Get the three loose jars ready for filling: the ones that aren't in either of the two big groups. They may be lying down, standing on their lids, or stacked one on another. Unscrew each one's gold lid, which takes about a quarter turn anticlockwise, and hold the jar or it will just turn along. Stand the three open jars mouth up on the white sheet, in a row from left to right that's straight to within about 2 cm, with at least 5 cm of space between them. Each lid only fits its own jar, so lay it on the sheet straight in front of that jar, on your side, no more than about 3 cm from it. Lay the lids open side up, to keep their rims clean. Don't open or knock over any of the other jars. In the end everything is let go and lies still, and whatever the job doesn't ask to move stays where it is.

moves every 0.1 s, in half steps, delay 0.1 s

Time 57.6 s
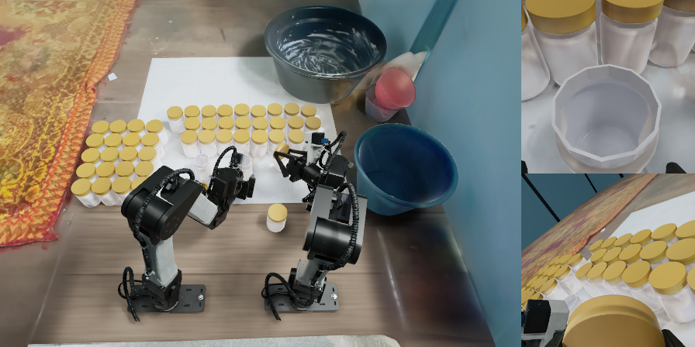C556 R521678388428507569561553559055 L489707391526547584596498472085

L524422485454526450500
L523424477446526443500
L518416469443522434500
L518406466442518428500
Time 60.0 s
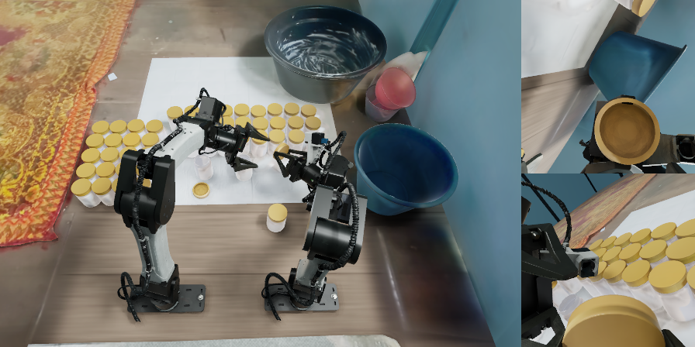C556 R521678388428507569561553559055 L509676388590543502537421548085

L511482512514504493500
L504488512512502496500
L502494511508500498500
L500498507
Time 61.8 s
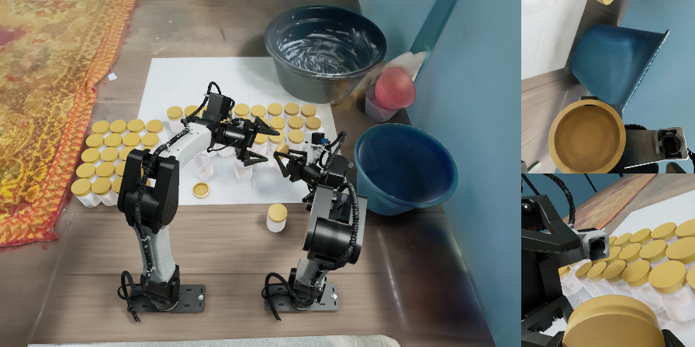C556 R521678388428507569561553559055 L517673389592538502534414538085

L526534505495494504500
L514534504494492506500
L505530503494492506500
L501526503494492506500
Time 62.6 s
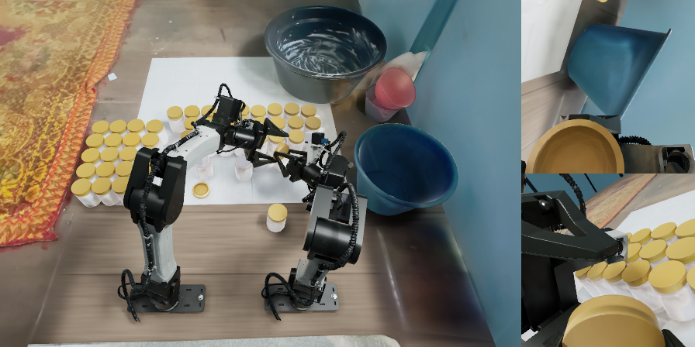C556 R521678388428507569561553559055 L522675390592538503534414539085

L496522499495494504500
L497512501
L500504500499498502460
L502498501502500501460
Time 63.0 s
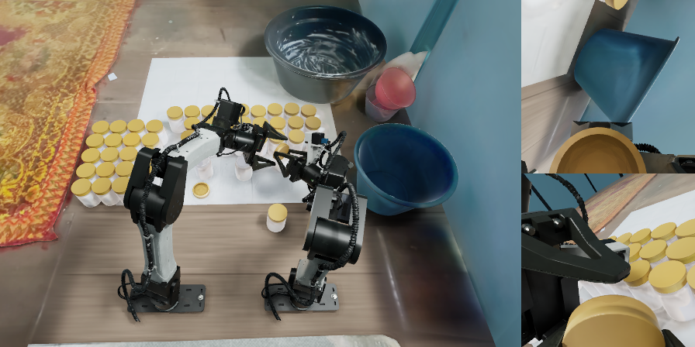C556 R521678388428507569561553559055 L521678390591540504535416542067

L502496501502500501460
L500496500502500501460
L500496500502500501460
L500496500502500501460
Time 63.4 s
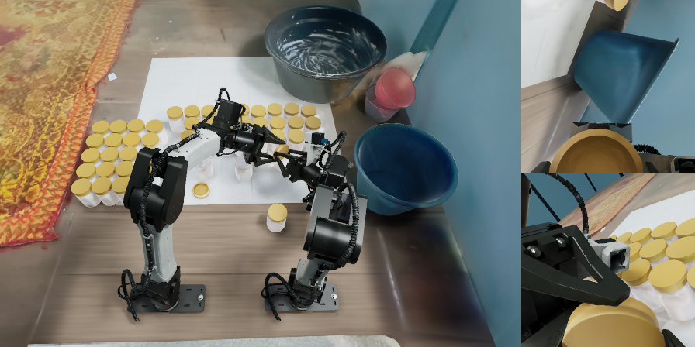C556 R521678388428507569561553559055 L521678390592540504535416542055

R509504482496496502517 L481508521511498509490
R520510463491494503517 L462518542521494519490
R542496465491498503521 L458530535542494535490
R549478470493500503507 L461534515556494546490
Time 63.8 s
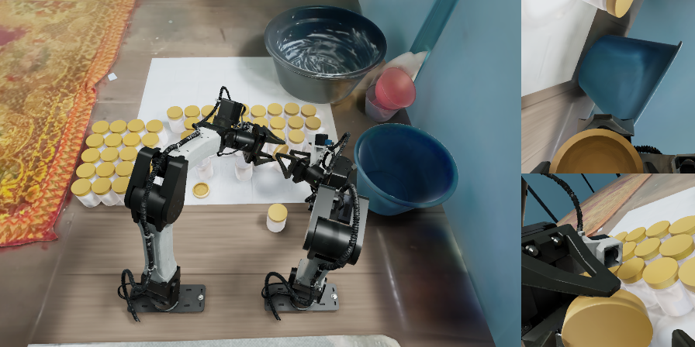C556 R524679387429508570562556556072 L520680392589544507539416538055

R528436504500498500512 L465534484568496557490
R512402537505494496509 L463526459577500565490
R503372569512490493507 L464504445586504566490
R502366580513490492500 L459488456593506566490
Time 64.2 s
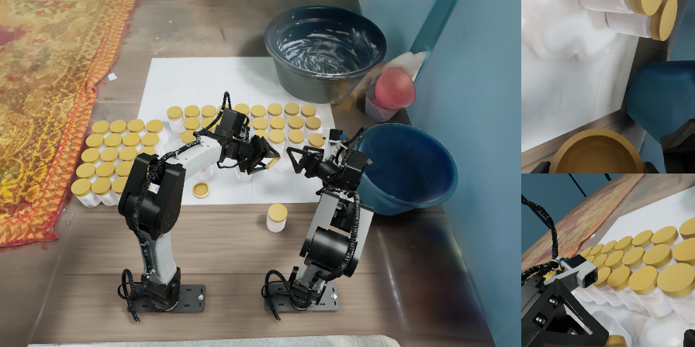C556 R533668392432508573564555554086 L516690385571566523565425512055

R505394575510490492500 L443486470596502566490
R515432572503494492500 L436486481596500566490
R517476554495496497500 L431484493600496563490
R514492540494496498500 L432478505603496558490
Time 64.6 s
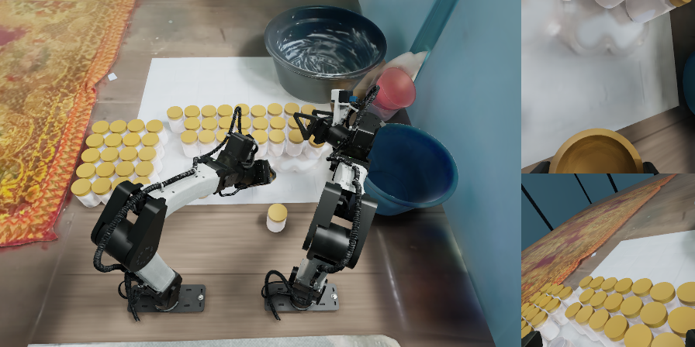C556 R537651405431506572565547559087 L509693374551572547586452481055

R504498519496496499500 L431502517595496553490
R496498509 L434524524585496549490
R493496500 L438550536563496539490
R493494500 L446566546545496530490
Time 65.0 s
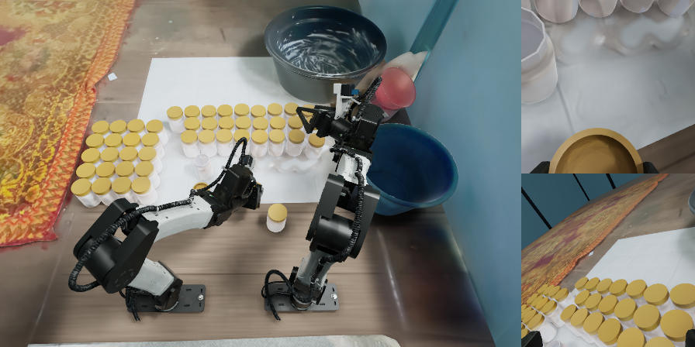C556 R538652407431507572565549558087 L499704371534565568593486467055

R493494500 L462560554531494518490
R493492500 L471550555523494508490
R493492500 L481520550521494502490
R493494500 L486510543516494498490
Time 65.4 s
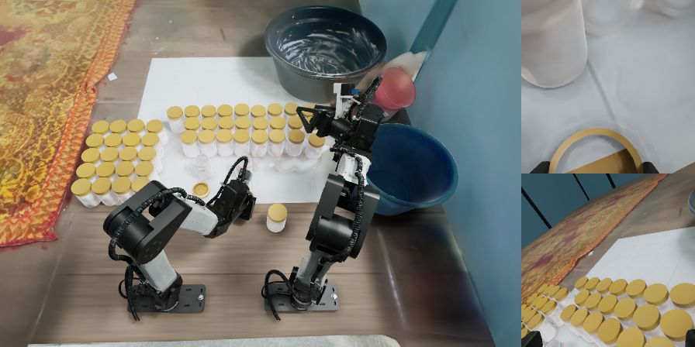C556 R538651408431507572565548558087 L495717375528562573594498466055

R494498498 L482508524509496501490
R497502498 L480508516503496502490
L480508508
L481508507
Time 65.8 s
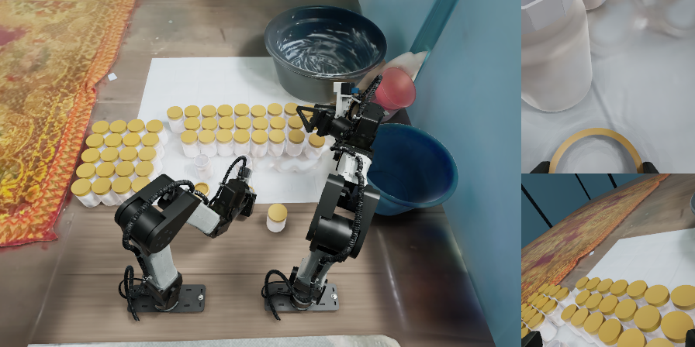C556 R537651408430507571565548559087 L495717378528559575594498466055

L482508505
L482508505
L484508502
L489508498
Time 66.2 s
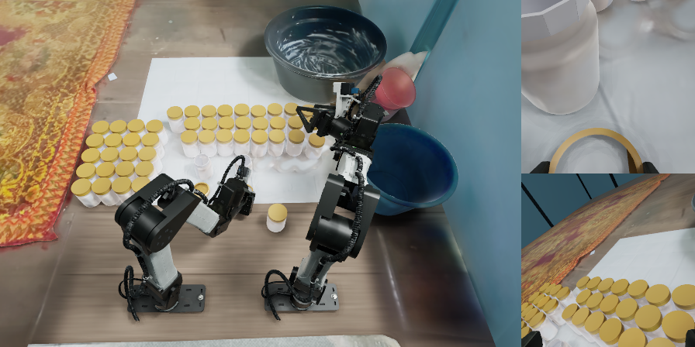C556 R537651407430507571565548559087 L494717379527559576595499467055

L493508496
L496508495
L497508493
L497506493
L499506494
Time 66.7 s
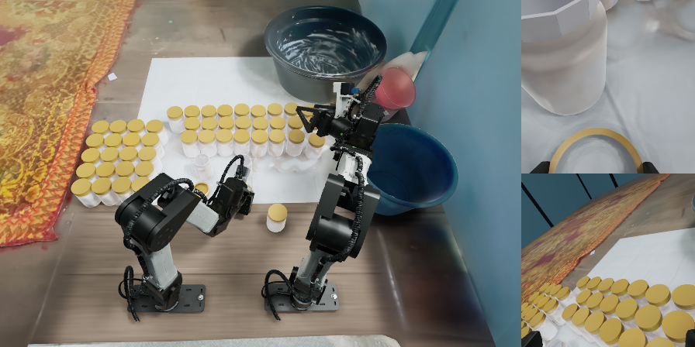C556 R537651407430507571565548559087 L493717379527559576595499468055

L498506496
L498506496
L498506496
L498506496
L498506496
L498506496
L498506496
L498506496
L498506496
L498504496
L498504496
L499504497
R513496499502500494500 L487508480489498509519
R527492499503498488500 L475512462480498516519
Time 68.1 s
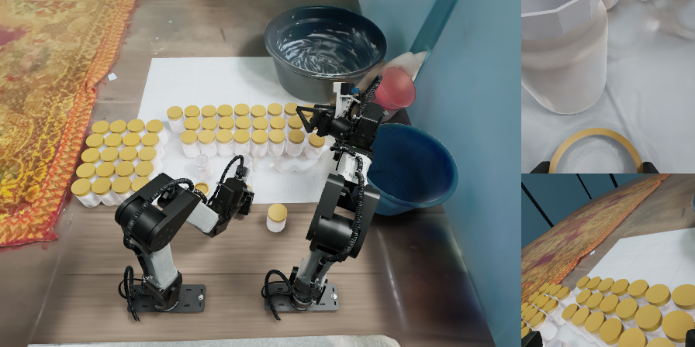C556 R537651407430507571565548560087 L493717379527559576595499468056

R547474502509500482500 L470476451477498516522
R567456504514504478500 L472440448480498516506
R562460500514506483500 L476418446479500517506
R547470498510504485500 L485396457483502515500
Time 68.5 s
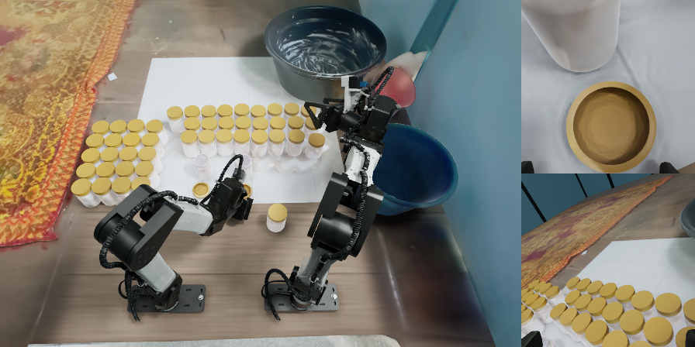C556 R544645409431509572569538561087 L488717371521571567595503468078

R524492497503500492500 L509388472479510517505
R511500498 L526388479474518521500
R507504497 L550396483466532523505
R505502496 L567402482460546524500
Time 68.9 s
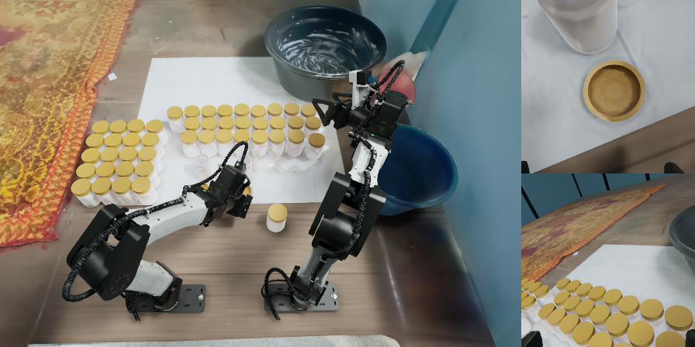C556 R548643409433510573572532562087 L487702366513583554592510462084

R507500497 L580416474453552524500
R507498497 L585426462447556522500
R507498497 L594436445448552521500
R504498498 L603444431448548521500
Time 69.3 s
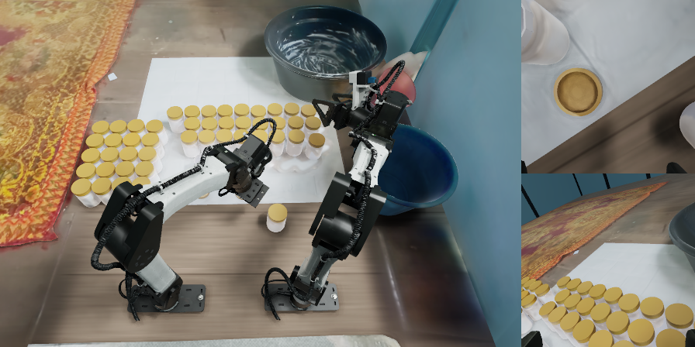C556 R548643408432510573572532562087 L500693365510596527579509440086

L600462417456540519500
L594474411462534518500
L568482423474522514500
L552482443483514508500
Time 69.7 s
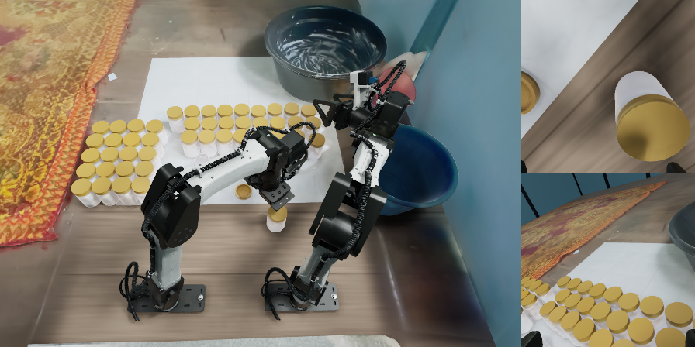C556 R548643408432510573571533562087 L515692354500600505565504424086

L533476469493506500500
L526472486499500494500
L524470497502498489500
L526470500503498488500
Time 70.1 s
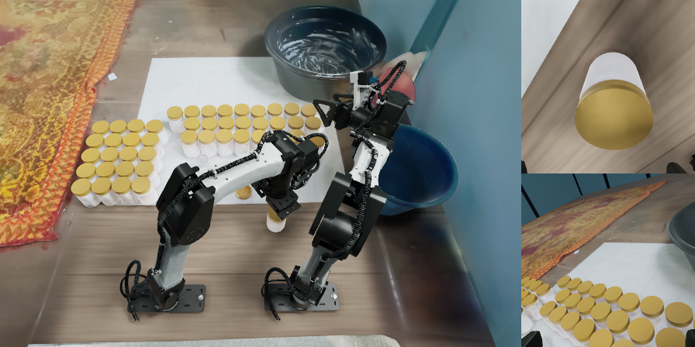C556 R549643408432510573571533562087 L515693350494600500562503422086

L528472502503500488500
L529472503506500487500
L525476502505500489500
L517484499503500492500
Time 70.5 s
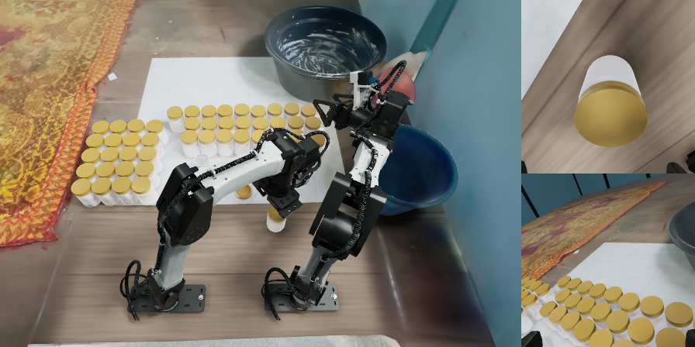C556 R549643408432510573571533562087 L518691350497600501563502422086

L512488501
L506492502
L504496501
hold
